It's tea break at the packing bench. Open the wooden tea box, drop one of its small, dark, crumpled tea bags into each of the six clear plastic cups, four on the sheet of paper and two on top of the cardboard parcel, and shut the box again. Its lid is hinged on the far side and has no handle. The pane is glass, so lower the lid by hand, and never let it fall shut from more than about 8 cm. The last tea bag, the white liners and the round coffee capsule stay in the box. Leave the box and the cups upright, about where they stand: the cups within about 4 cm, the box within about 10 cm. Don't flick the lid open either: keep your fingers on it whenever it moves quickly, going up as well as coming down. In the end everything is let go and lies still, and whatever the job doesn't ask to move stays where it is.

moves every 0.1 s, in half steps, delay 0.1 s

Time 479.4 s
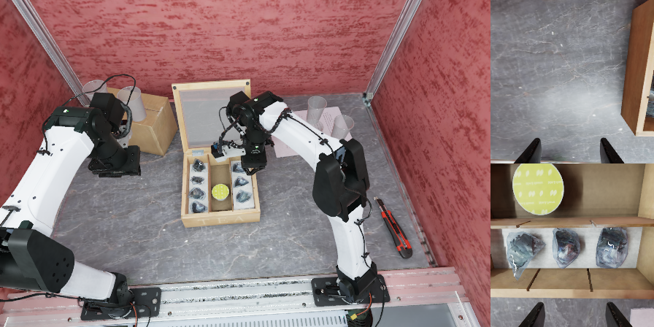C557 R501680366488599498491500600048 L421661348498599515600501509047

R517510491501502486500
R517510493501500486500
R517510493501500486500
R517510493501500488500
R515510493501500488500
R515510493501500488500
R515510493501500488500
R515510493501500488500
R515510493501500488500
R513510493501500488500
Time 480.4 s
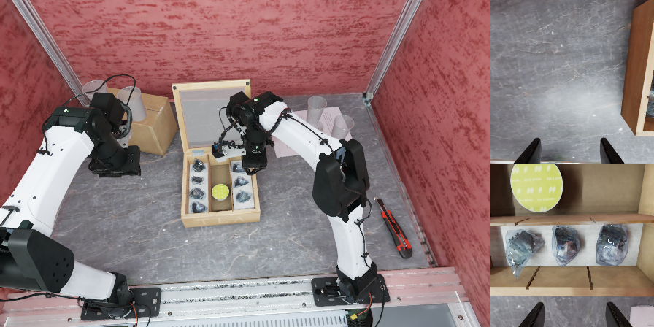C557 R501680366489599499491500600048 L421661348498599515600501509047

R511508493501500490500
R506504494
R506504496
R504502498
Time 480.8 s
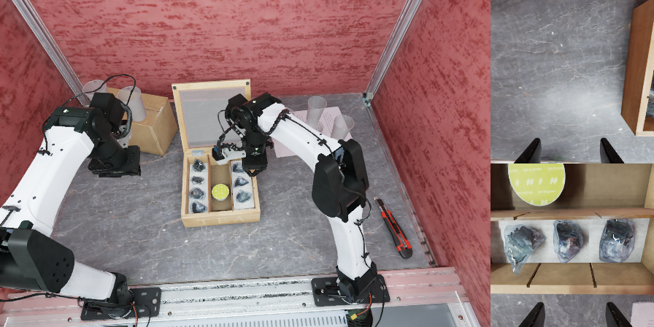C557 R502681365493600499491500600048 L421661348498599515600501509047

R502502498
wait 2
R488514497
R472528496
R458550495
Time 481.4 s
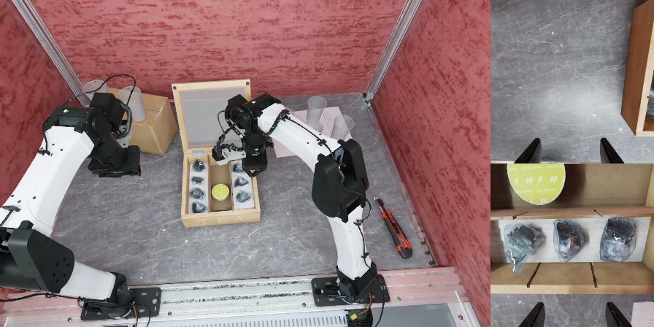C557 R501682365494600499491501600048 L421661348498599515600501509047

R448566498
R458578505
R469582510
R483568513504502504500
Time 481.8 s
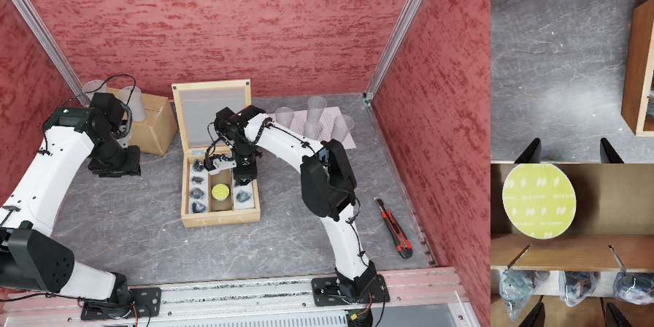C557 R496693362496600496490503599048 L421661348498599515600501509047

R485554517506502506500
R485530517508502507490
R487516515506502506490
R489508513504500504460
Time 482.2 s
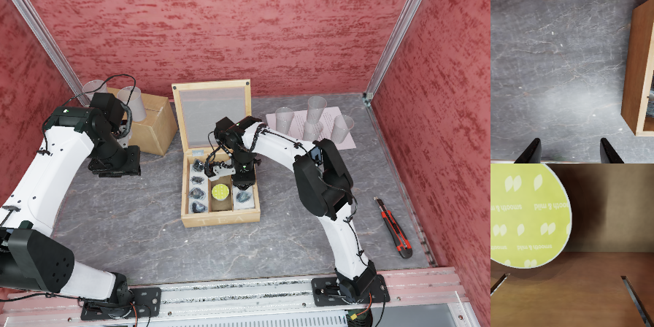C557 R495699363495600497490502600041 L421661348498599515600501509047

R491508507502500504461
R494508506502500502477
R494508506502500502477
R496478504502500502477
R498448502
R498448502
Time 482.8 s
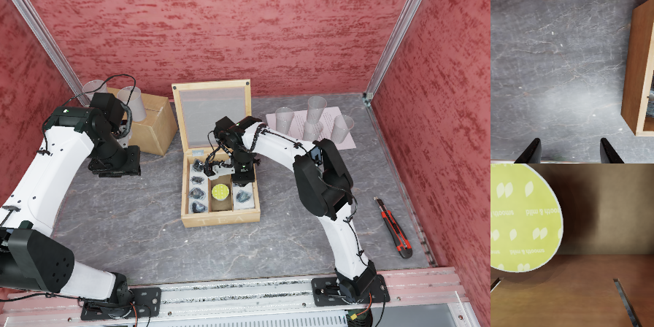C557 R495699364495600498490501600023 L421661348498599515600501509047

R508428507502502504490
R522418507
R531402512502504504490
R547402521507514511490
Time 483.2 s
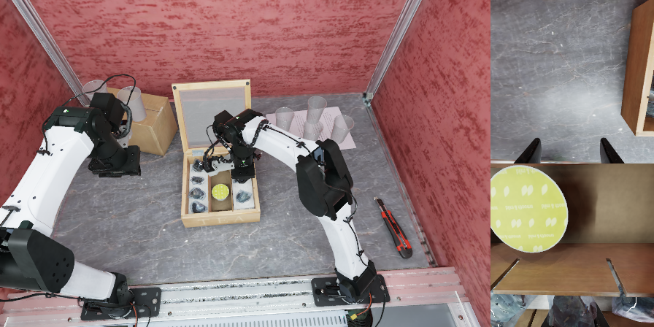C557 R495691364495600497491502600023 L421661348498599515600501509047

R564408530511524517490
R578420535511530521490 L508504505500510500500
R576434537511530521490 L514508507500520500500
R567446541510530523490 L523514514498536500500
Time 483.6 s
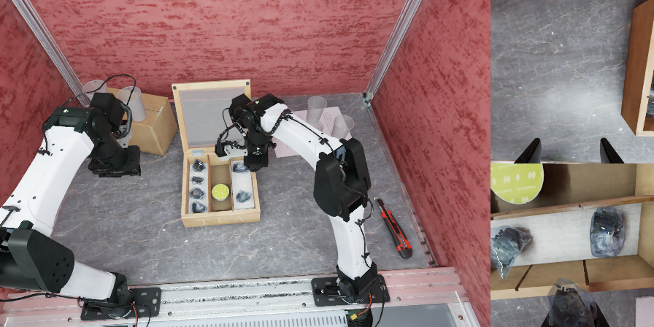C557 R508681369491600502505499600023 L422661348498599515600501507047

R561452542512528523490 L531520518498546502500
R559450544514528525490 L537526523496554502500
R561446546516528525490 L540532525494558504500
R561446548518528525490 L538534527494558504500
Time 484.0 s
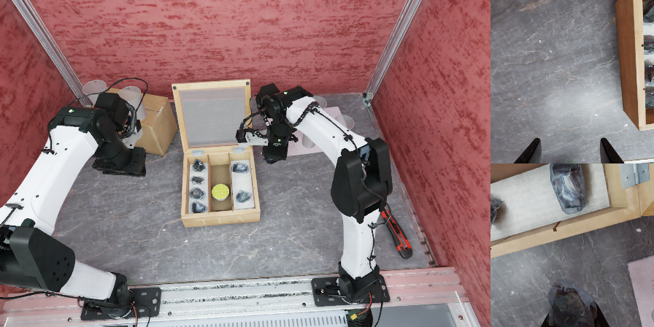C557 R520677374486599506520497598023 L425663349501599515599501485047

R561446550518528525490 L540532527496560504500
R561450550518528525490 L540528529496560502500
R563452550518528525490 L540528529498560502500
R563454548518528525490 L542526531498560502496
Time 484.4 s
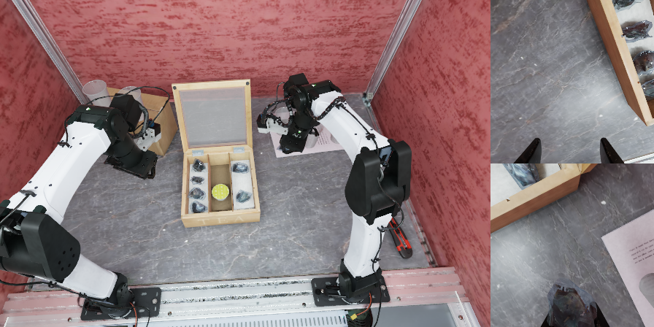C557 R532674381480597513536495593023 L430668352503599511591502459047

R563452550520528525490 L542522531500560502500
R563452550520528525490 L544520533500562500500
R563452552520526523490 L542520533498560500500
R565454552522526524490 L544522531498560500500
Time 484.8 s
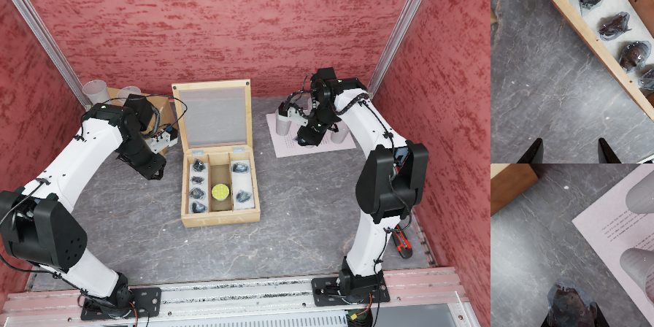C557 R543672386476595519549495587023 L435670354504600509578502438044

R564454554522526524490 L544522529498560500500
R564454556524528524490 L544524527498562500500
R564456558524528524490 L544522527498562500500
R566458563525526522490 L544524527498562500500
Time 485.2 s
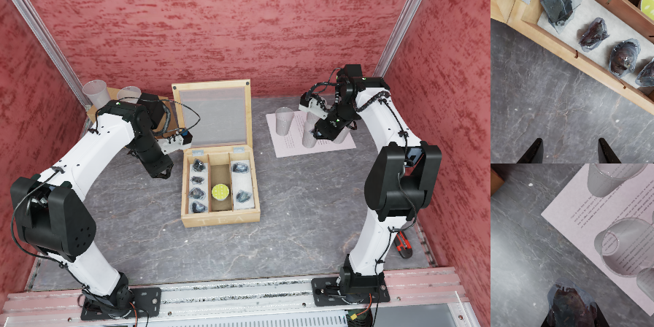C557 R557670393473592528565496576023 L440674358506600506556501417044

R568460565525526522490 L544524527496562500500
R570464569525526522490 L544526525496560500496
R569470571523528522490 L543526523496560502496
R544474557519518517490 L533520512496544500500
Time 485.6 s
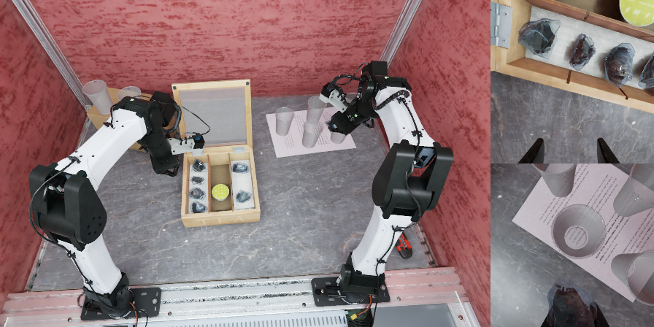C557 R569668399471588537576498565023 L445677362506600503531501405041

R541472553519516515490 L531518512496542500500
R537470551521514513490 L529518512494538500500
R543468553521516513490 L529520512494538500500
R537470547519512511490 L526520506492530499500
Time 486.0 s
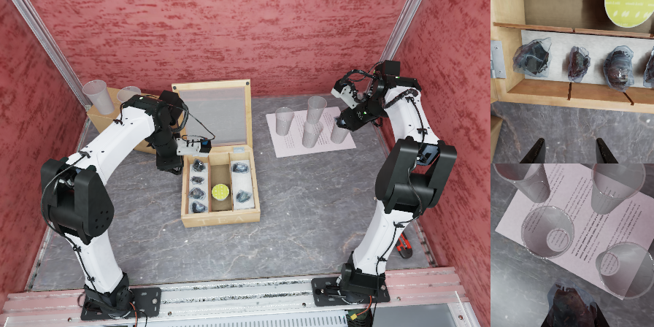C557 R575668403470586541581500558023 L449679365506600503513502401041

R531472544519510509490 L522518499492526499500
R523472540519508509490 L520514501494522500500
R523470540519508509490 L520514501494522500500
R525472540517508509490 L520516499492520499500
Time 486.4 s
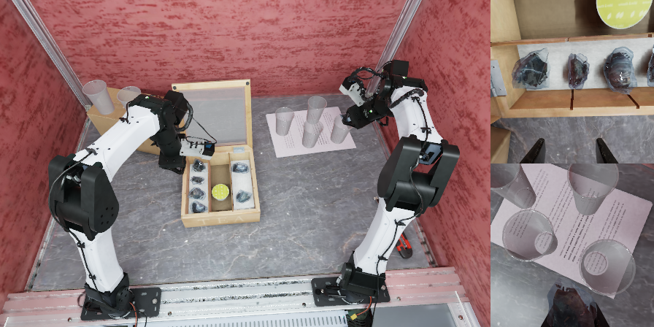C557 R579668405470585544584501554023 L450680365506600502503502400041

R525472540518508507490 L520516499492518499500
R524472538518506507490 L518516499492516501500
R524470536518506507490 L518514499492516499500
R522470536518506507490 L518514499492514499500
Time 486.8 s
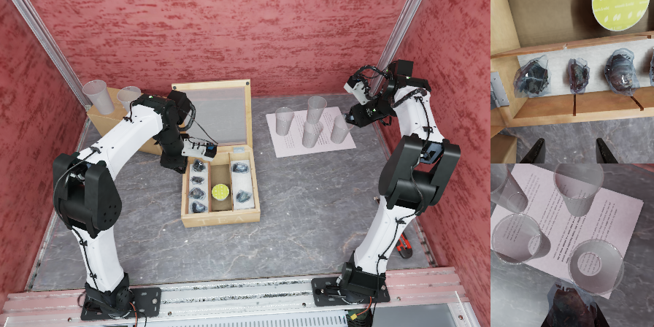C557 R582669407471584546586503550023 L452680366506600502497502400041

R518470533518504505490 L514514497492512499500
R512472529518502503490 L512514495492508499500
R508472529516500503490 L512512495492506499500
R508472527516500503490 L512512495492504499500
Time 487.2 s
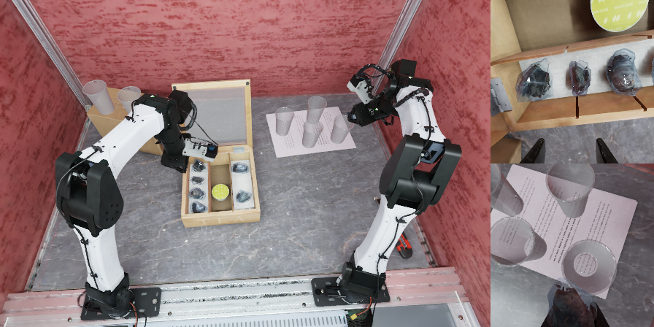C557 R583668407471583547587503549023 L452680367506600501494502400041

R506472526516500503490 L512512495492504499500
R506472524516500503490 L512512495492504499500
R506472524516500503490 L512514495492504499500
R506474524516500503490 L512514495492504499500
R506474524516500503490 L512512495494504500500
R506474524516500503490 L512514495494504500500
R506474524516500503490 L512514495492504499500
R506474522516500503490 L510514495492504499500
